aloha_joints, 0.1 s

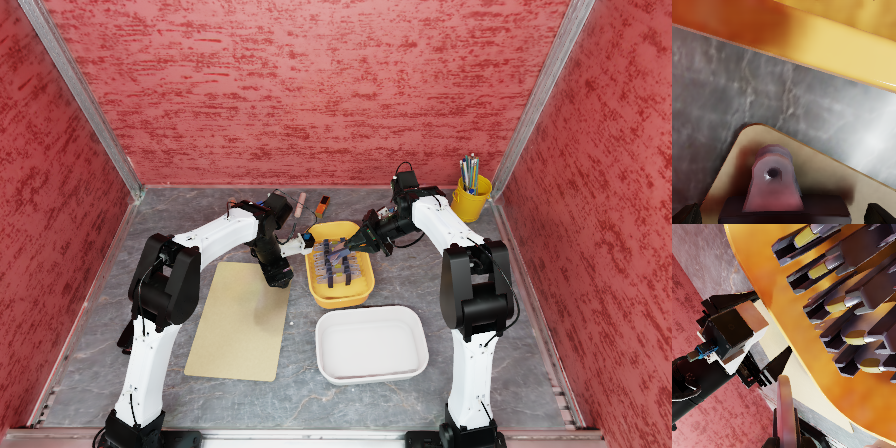R joints 10 120 98 -55 -51 43, 412 -101 150, 1 78 -62, -43 -56 -71, 7. L joints -26 132 105 -58 5 38, 411 86 28, 4 -12 -99, -90 -43 1, 78. Camera -128 -62 888, 63 0 -77, 0 -100 0
[-0.451, 2.307, 1.840, -1.004, 0.095, 0.665, 0.86, 0.175, 2.086, 1.708, -0.955, -0.889, 0.746, 0.08]

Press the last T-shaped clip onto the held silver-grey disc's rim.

[-0.458, 2.323, 1.838, -0.972, 0.093, 0.658, 0.87, 0.175, 2.086, 1.708, -0.955, -0.889, 0.746, 0.00]
